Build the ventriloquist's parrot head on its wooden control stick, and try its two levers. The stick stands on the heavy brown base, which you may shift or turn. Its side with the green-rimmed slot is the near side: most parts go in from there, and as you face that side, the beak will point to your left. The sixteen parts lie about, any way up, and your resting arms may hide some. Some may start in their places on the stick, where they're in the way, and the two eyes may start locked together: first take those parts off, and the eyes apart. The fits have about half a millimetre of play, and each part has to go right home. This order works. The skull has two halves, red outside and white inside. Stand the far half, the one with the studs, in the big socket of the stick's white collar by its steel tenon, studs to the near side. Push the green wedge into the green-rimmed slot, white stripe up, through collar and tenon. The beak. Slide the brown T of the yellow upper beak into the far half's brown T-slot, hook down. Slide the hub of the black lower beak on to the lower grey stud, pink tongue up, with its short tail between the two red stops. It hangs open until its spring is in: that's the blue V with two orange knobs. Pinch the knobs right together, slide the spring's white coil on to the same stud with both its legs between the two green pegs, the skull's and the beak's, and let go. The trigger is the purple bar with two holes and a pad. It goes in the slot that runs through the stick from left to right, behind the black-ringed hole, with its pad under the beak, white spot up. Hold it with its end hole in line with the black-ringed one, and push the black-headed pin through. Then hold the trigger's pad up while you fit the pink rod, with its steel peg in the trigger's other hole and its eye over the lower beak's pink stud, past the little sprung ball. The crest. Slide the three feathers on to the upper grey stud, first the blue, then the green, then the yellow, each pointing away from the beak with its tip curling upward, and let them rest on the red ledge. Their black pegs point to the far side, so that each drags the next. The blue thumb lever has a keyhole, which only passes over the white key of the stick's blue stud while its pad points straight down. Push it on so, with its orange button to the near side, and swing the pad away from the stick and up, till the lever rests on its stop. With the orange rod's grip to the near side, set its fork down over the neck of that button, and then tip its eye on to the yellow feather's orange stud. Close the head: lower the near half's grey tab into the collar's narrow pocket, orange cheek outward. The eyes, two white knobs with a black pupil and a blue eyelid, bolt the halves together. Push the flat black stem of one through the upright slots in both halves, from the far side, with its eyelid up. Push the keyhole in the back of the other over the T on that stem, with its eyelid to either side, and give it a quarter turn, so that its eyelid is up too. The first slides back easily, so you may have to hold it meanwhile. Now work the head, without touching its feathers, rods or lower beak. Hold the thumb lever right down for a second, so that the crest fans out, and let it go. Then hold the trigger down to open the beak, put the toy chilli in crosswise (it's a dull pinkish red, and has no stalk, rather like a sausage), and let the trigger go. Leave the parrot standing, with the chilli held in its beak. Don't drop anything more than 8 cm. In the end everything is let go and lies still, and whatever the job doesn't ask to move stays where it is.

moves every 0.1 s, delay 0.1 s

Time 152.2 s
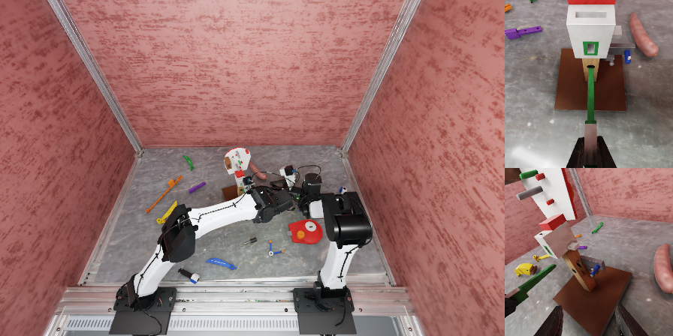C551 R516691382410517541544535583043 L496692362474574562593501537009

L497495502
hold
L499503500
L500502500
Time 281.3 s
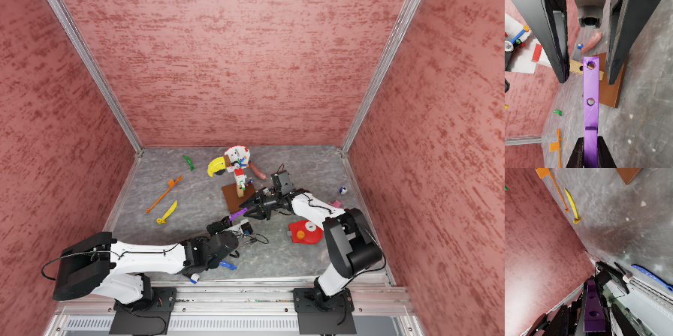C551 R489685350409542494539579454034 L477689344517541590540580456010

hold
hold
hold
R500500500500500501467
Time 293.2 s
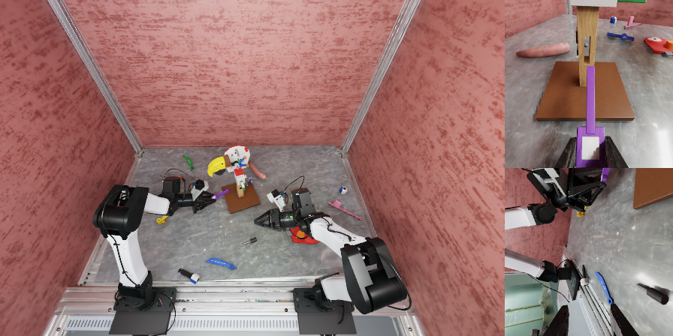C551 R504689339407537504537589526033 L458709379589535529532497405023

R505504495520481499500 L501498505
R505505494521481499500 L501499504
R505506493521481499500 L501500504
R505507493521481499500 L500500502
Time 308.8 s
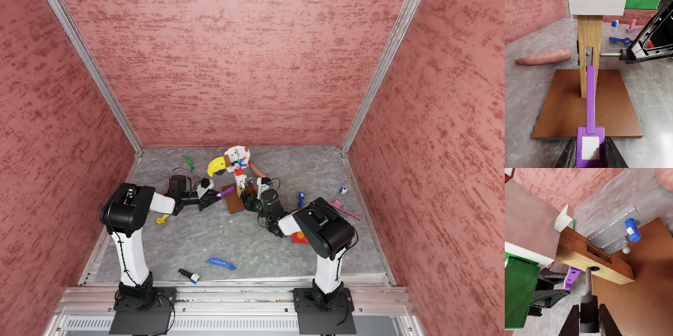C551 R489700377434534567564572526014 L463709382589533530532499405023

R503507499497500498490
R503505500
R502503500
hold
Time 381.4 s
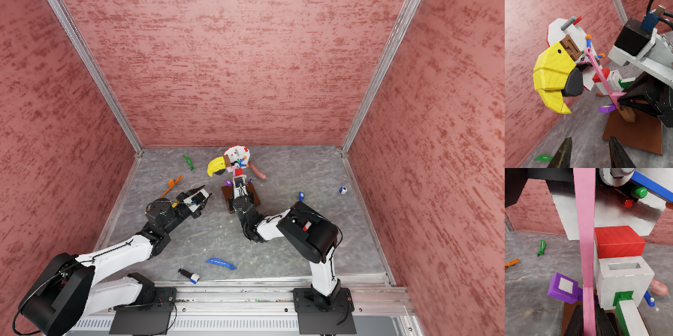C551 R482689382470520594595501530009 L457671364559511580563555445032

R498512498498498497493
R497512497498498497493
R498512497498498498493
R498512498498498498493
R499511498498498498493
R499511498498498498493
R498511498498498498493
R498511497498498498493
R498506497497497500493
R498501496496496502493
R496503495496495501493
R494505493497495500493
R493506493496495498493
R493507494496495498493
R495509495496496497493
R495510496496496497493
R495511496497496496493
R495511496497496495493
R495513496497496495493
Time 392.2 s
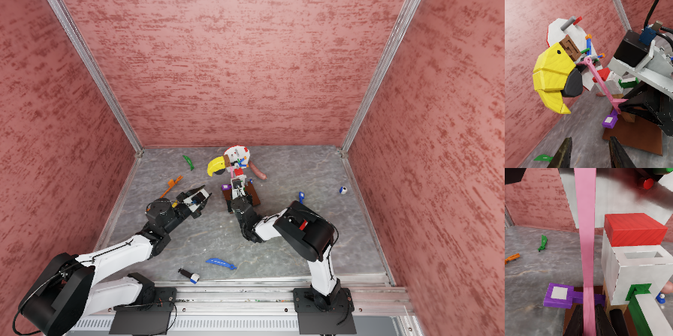C551 R480692381470522593595500531009 L457671364559511580563555445032

R502502499498500497493
R502502499498500497493
R502503499498500497493
R502503499498500497493
R502501499496499497493
R502501499495497497493
R501501500494497496493
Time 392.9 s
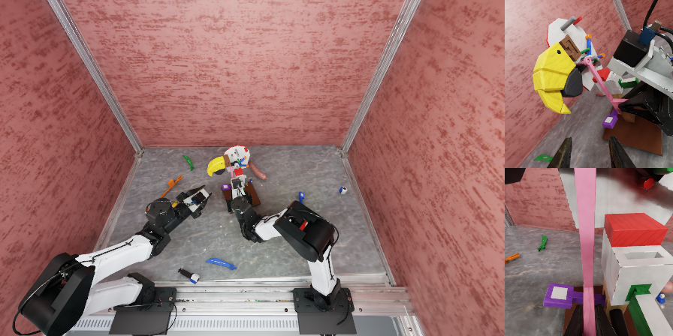C551 R480692381469522593595500531009 L457671364559511580563555445032

R500500500494497496493
R500500500494499496493
R499500500495499496493
R499501499496499497493
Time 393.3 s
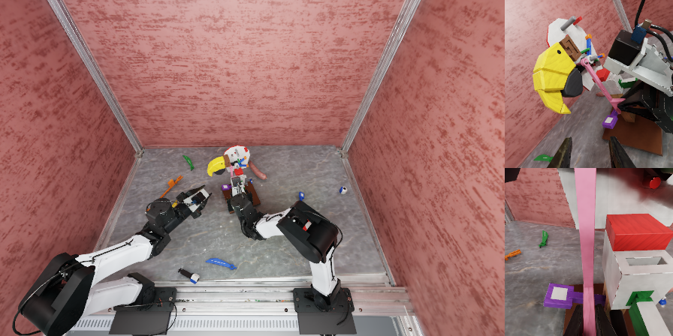C551 R480692382468526591594500533009 L457671364559511580563555445032

R499501499497499497493
R499501499498498497493
R500501499498498497493
R500501499498498498493
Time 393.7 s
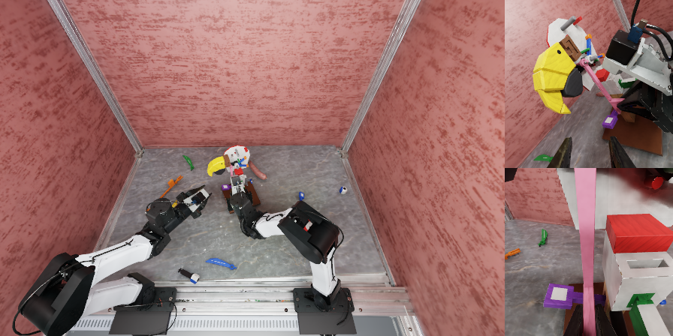C551 R480692382469528591595500532009 L457671364559511580563555445032

R498501497499498498514 L493503500497496500500
R496501496499498499507 L485507500493493499500
R497500497499499499505 L480510499489490499500
R503500500 L477513498486489499500
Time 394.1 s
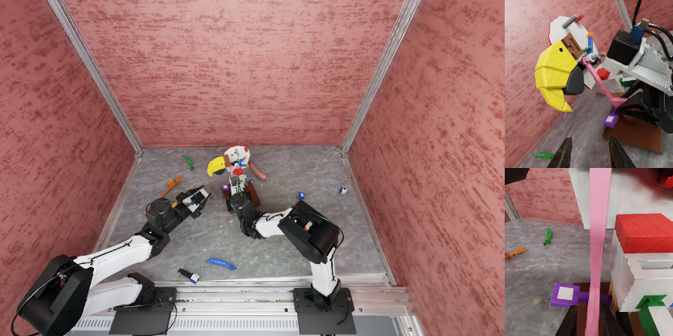C551 R478692381466529590594501535017 L456670364557512581565554446032

R509502489498502496500 L475518497484488500500
R514504478496503493500 L475521497482488501500
R515510467493500489500 L475520496482488501500
R515516459490497486500 L475518496483488500500
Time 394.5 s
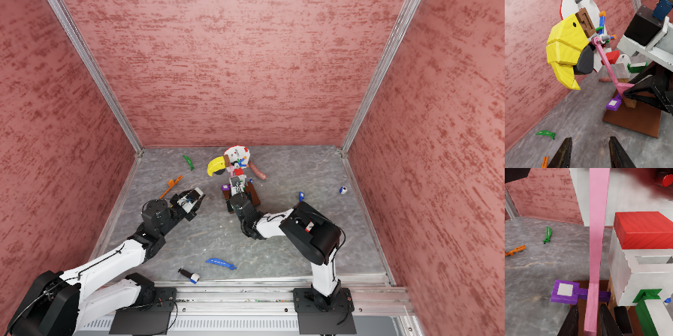C551 R479692380466530589593500535016 L451673363550520584569548447032

R512520462488496485500 L475516495484487500500
R510523467488495485500 L475515494484487500500
R511524472488496485500 L476514493484488500500
R515525475489497485500 L475513493484488499500
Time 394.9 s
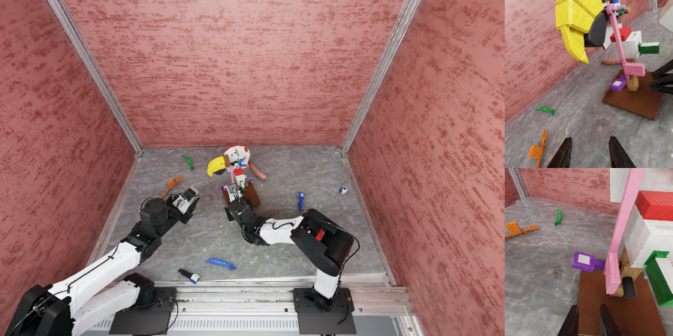C551 R478693369462541583590496544016 L444677362540533585576541449032

R514525470487494482500 L471509492483486498500
R512524464485492480500 L468506490482484496500
R511522461485490479500 L466501489482482495500
R509519462485489478500 L465502488481482494500
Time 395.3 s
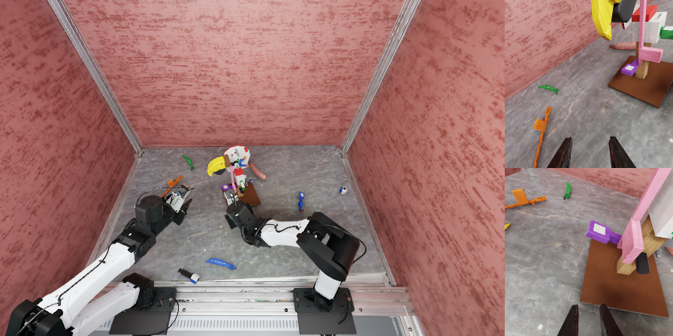C551 R478699361460555574585491552016 L436677360530543585583532454032

R508515464486489479500 L465504487480481494500
R508514465486489479500 L465506486479481494500
R509514464486489478500 L466506485479482494500
R510514463486489478500 L466505485479482494500
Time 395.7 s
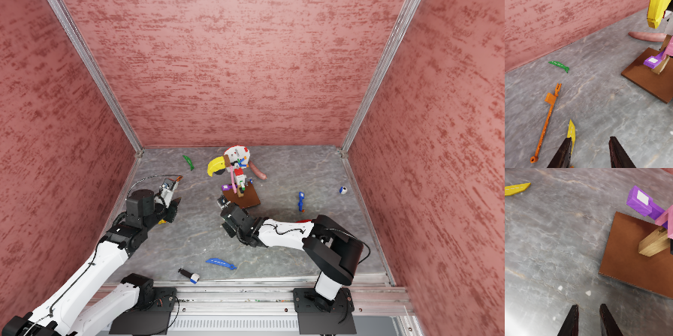C551 R476702351460570559575488565016 L426675359518554582592521466032

R511513463486488478500 L466507485479482494500
R512516463486488477500 L468508484479482493500
R513519464485488476500 L469508483479482493500
R514522464485488475500 L470506483479482493500
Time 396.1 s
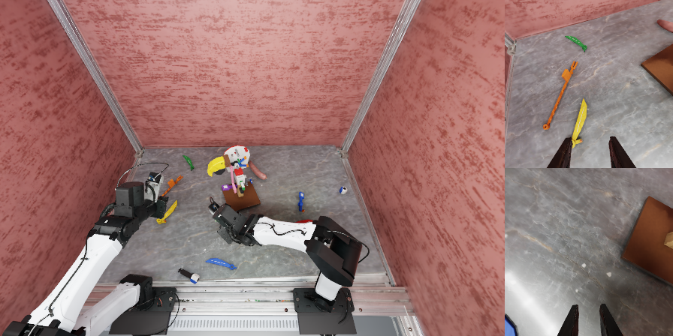C551 R474701343462580546565488575016 L416674357507565576597513481032

R516525463485487474500 L471501488481483493500
R517524462485487474500 L470497492484483492500
R517522462485487474500 L470496495486483492500
R517520463485487474500 L470495496488483493500
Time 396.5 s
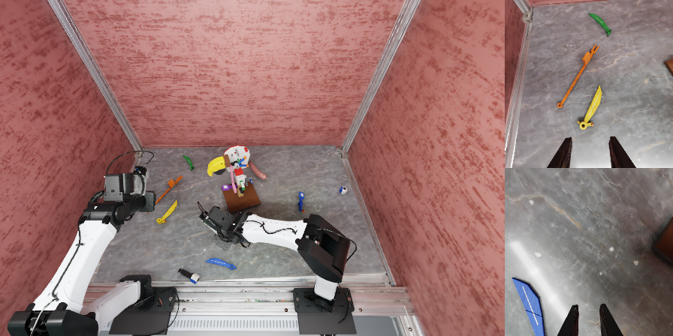C551 R471705333471592528551490586016 L404672357495576565600505501032

R518518463486487474500 L482499494490489494500
R519518463486486473500 L493502492493494495500
R516517468488487476500 L501505490494498496500
R513515474490488478500 L502504492496499497500
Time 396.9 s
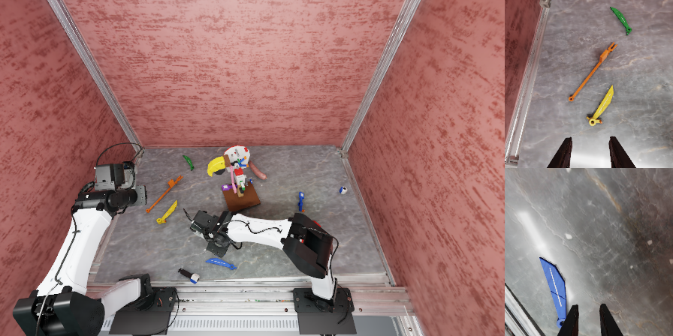C551 R467707324482598512537495593016 L397670358491580559599502513032

R514513480493490481500 L502502494497499498500
R514511484495491484500 L501502495497500498500
R515510486497493485500 L501501495498500498500
R515510488497494486500 L501500497
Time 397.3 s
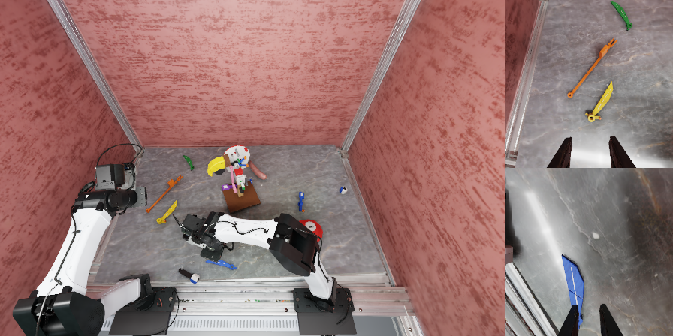C551 R464709319489599504529499596016 L397671357491581557599501513032

R514510490498494487500
R515510491498494487500
R515510491498494487500
R515509491498495487500
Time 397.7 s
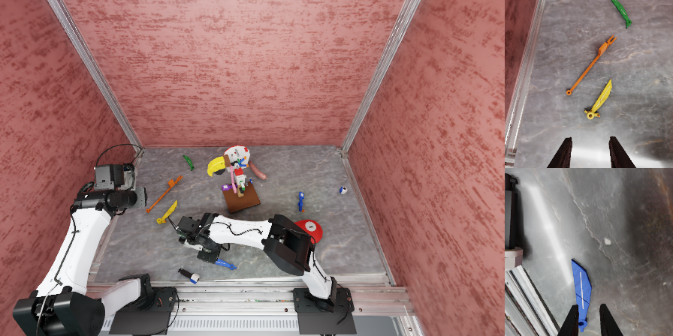C551 R462710317491600501524501597016 L398671356493582556599500513032

R517508493499496488500
R520508494500497489500
R521507495500498489500
R521507496500499489500
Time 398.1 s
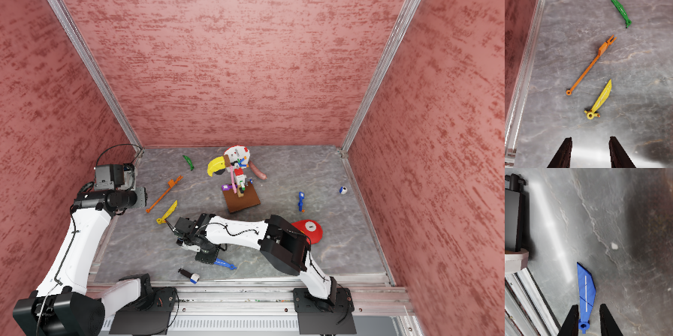C551 R461711316493600500521502598016 L398671356493582556599500513032

R521507496500499489500
R519506497501499490500
R515505498501499492500
R510503500501499495500
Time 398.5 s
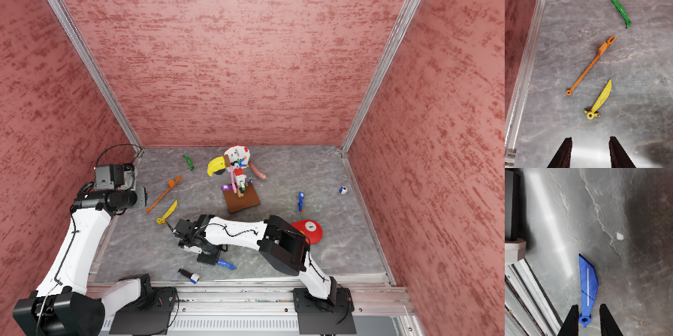C551 R463712315498600498520502598016 L398671356493582556599500513032

R507502501501500497500
R504502501
R502502501
R501502500
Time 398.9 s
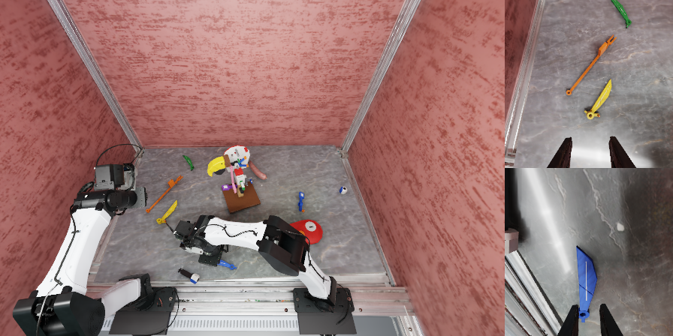C551 R465712315502600499519500598016 L398671356493582556599500513032

hold
hold
hold
hold
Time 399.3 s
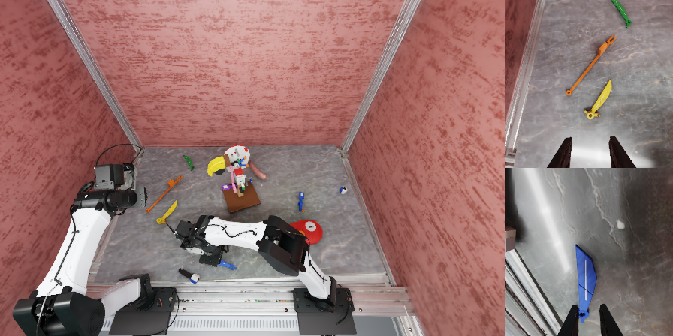C551 R466712315502600499519500598016 L398671356493582556599500513032

hold
hold
R499500500500500501524
R499500501500500501524
R499500500500500501514
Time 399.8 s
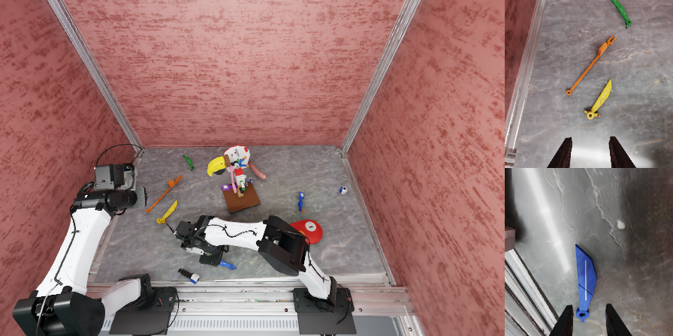C551 R466712315502600499519500598025 L398671356493582556599500513032

R498498500
R499498500
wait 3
R499507500
R499513500501501501500
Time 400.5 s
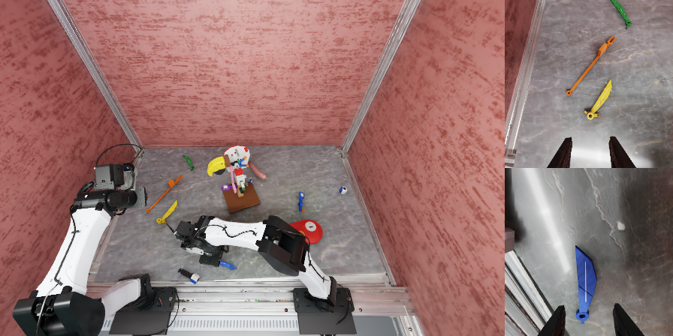C551 R466713315502600500519500598039 L398671356493582556599500513032

R499517500
R498515501501501502500
R496513501
R495512501
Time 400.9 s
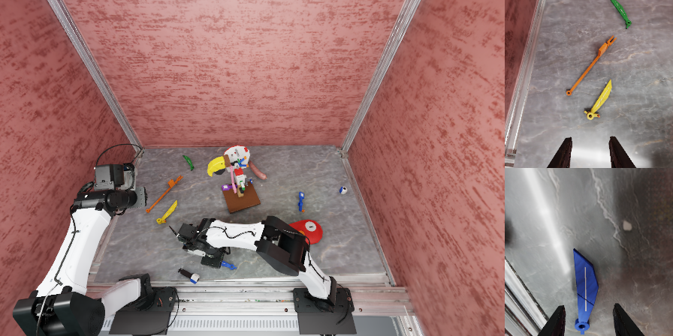C551 R466717315501600500520500598039 L398671356493582556599500513032

R496511500
R497512500
R498514499
R499515499500501500500
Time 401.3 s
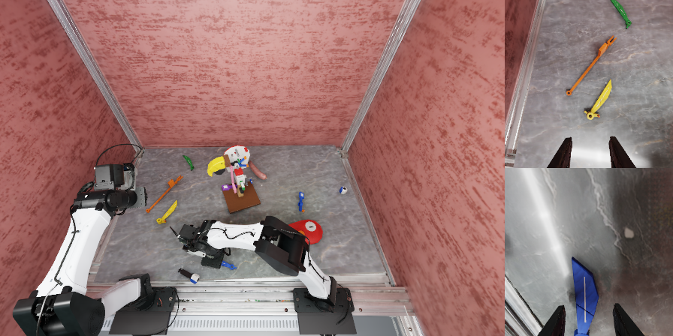C551 R466719315499600501520500598039 L398671356493582556599500513032

R499512499
R499508499
R497505500
R498504499
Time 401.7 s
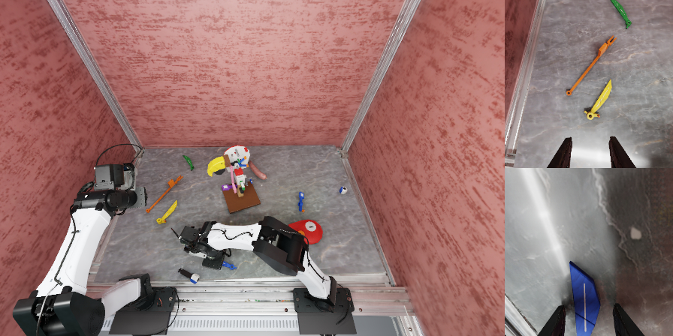C551 R466721315500600500520500598039 L398671356493582556599500513032

R499504499
R500503499
hold
hold
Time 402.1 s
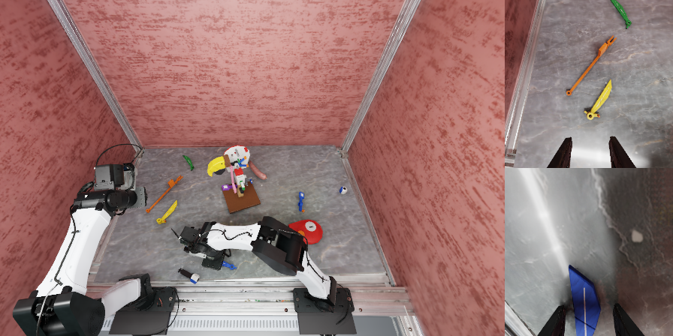C551 R466722315500600501521500598039 L398671356493582556599500513032

R499501499500500500462
R500501499500500500461
R500501498500500500480
R500501498500500500480
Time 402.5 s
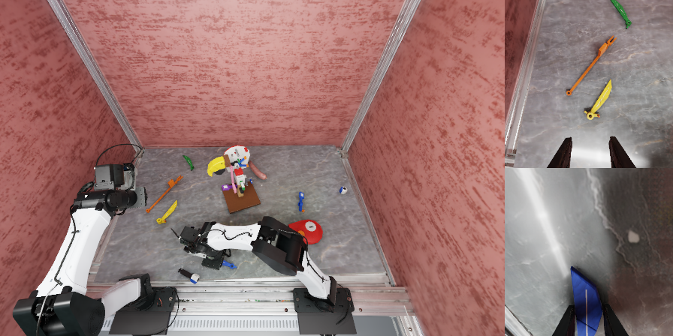C551 R466722315500600502521499598022 L398671356493582556599500513032

R500501498499500500480
hold
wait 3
R505493501500501500490 L513494502503502503500
R510484502500503501490 L527487503507503506500
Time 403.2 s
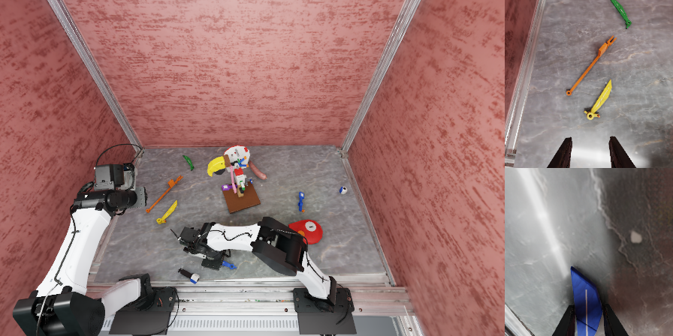C551 R466722315500600502521498598022 L398671356493582556599500513032

R512479503500504502490 L533483504509504507500
R514473506503506506490 L534480504511502508500
R514467509505508511490 L529480505511499510500
R510465513507508513490 L524483506510498509500
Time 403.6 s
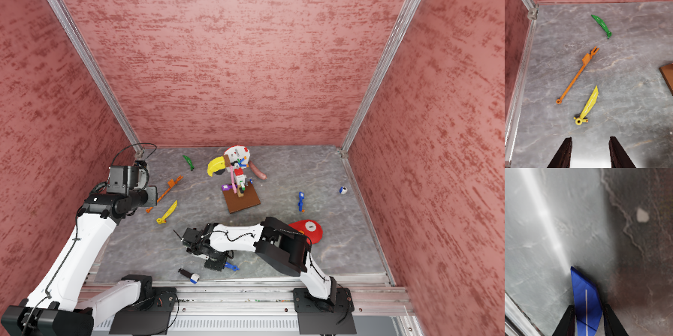C551 R470721313501600501523499597022 L410665357493576564600505504032

R503467518508508515490 L524479507512497509500
R498472519508508515490 L524476508514496509500
R500478518507508512490 L525475508514497508500
R501479518507508511490 L528478508513498506500
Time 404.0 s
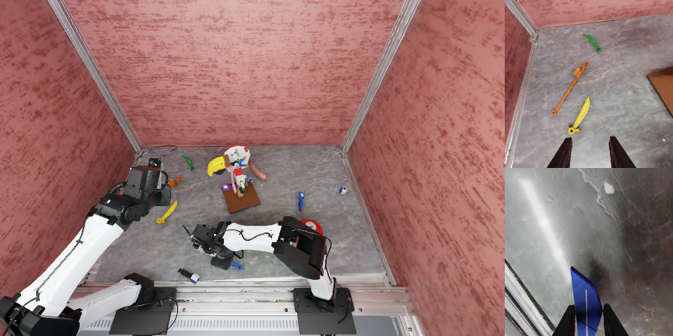C551 R474716315493600503529499596022 L419661358490569571599513502032

R499477518508508512490 L529481508511499505500
R500476518508508512490 L533481508511500505500
R498477517507506511490 L523486506508500504500
R501475520508508512490 L523486506508500504500
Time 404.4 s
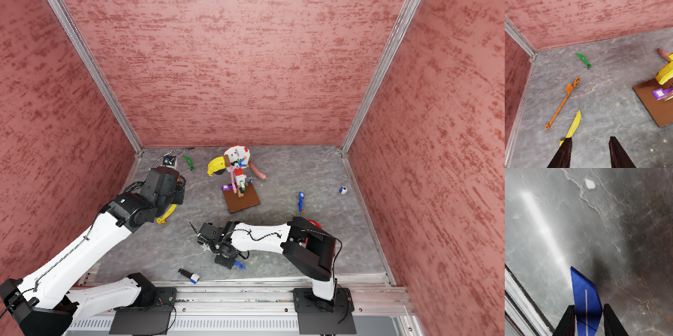C551 R476715316487599506535499594022 L433654359491560580598518497032

R506475523508511513490 L526486505508501504500
R511473525509513513490 L537483505509503504500
R505474523508511512490 L528488504507502503500
R502473524509511513490 L527490503507502503500
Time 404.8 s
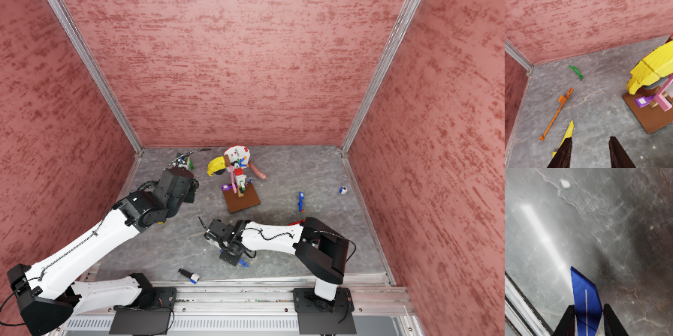C551 R480713319481598510543499590022 L443649360494554584597521493032

R503474525509511513490 L531491502506503503500
R507473527509513514490 L540490501506506504500
R504473525508511512490 L533493501504505503500
R502471525509512513490 L530493501505505505500
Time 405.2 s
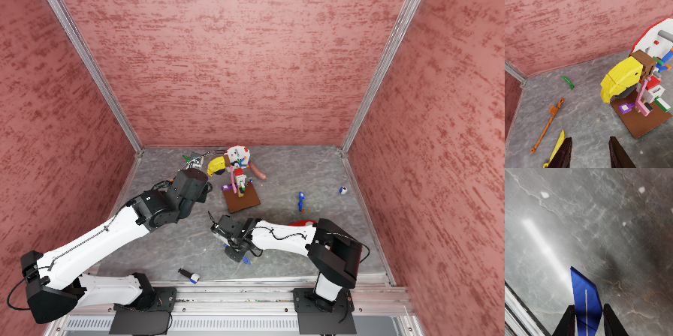C551 R483710323474596514552501586022 L454646361499549587597523488032

R502471526509512514490 L533492501505506506500
R506471527509514515490 L540491500506507507500
R508465533510517517490 L530495500504505506500
R508461537510518520490 L514498501503502505500
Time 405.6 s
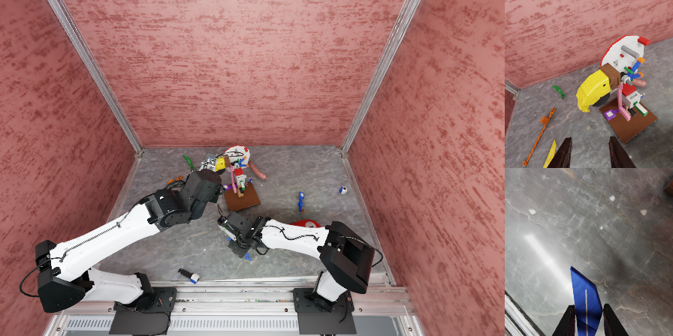C551 R486707327468593520560504580022 L465644360504546589595526482032

R509458539511520521490 L502500501502500504500
R509456540511520522490 L500500501502499504500
R508455539511519523490 L500501501501499503500
R508454539512519524490 L500501501501499503500
